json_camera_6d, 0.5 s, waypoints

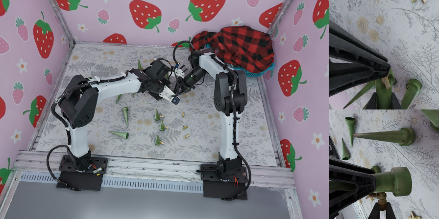R 50 -74 939, -67 60 45, 53 -5 85, 7. L 11 -90 939, 41 8 91, -58 79 18, 16. Camera 876, 2 -49 -87
{"right": {"position": [0.050, -0.074, 0.939], "rotation": [-0.528, -0.800, 0.285, 0.528, -0.046, 0.848], "gripper": 0.007}, "left": {"position": [0.011, -0.090, 0.939], "rotation": [0.707, 0.601, -0.371, -0.579, 0.795, 0.184], "gripper": 0.016}}

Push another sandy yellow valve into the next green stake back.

{"right": {"position": [0.052, -0.073, 0.940], "rotation": [-0.508, -0.814, 0.280, 0.536, -0.044, 0.843], "gripper": 0.000}, "left": {"position": [0.012, -0.089, 0.939], "rotation": [0.695, 0.613, -0.376, -0.589, 0.785, 0.191], "gripper": 0.000}}
